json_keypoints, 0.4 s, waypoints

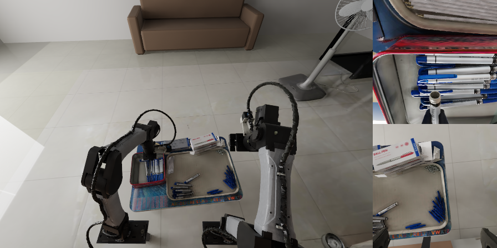R 275 -274 312, 48 0 -88, 1 -100 0, 93. L 330 146 69, -3 2 -100, -98 -17 3, 8. Camera -53 -47 824, 64 0 -76, 1 -100 1
{"right": {"points": [217.9, -274.4, 417.8, 274.4, -217.6, 312.0, 275.5, -330.8, 312.5]}, "left": {"points": [334.3, 143.6, 189.3, 316.3, 143.4, 69.8, 344.2, 148.3, 68.9]}}

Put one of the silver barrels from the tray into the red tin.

{"right": {"points": [217.9, -274.3, 417.9, 274.3, -217.6, 312.1, 275.5, -330.8, 312.5]}, "left": {"points": [332.7, 146.6, 174.1, 319.3, 145.9, 54.3, 343.5, 149.6, 54.0]}}
